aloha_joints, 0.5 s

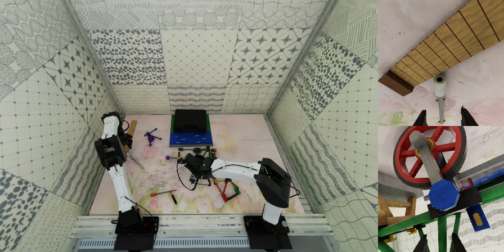R joints 60 105 70 -32 43 -98, 302 -18 105, 72 -11 -69, 40 87 28, 25. L joints 20 143 131 -93 1 -31, 398 448 56, -25 -11 -96, 77 -63 -13, 35. Camera -99 53 877, 64 0 -77, -1 -100 -1
[0.347, 2.494, 2.293, -1.623, 0.023, -0.546, 0.39, 1.049, 1.839, 1.228, -0.562, 0.758, -1.713, 0.27]

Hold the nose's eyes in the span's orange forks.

[0.338, 2.473, 2.195, -1.570, 0.020, -0.562, 0.33, 1.050, 1.839, 1.228, -0.562, 0.758, -1.713, 0.27]
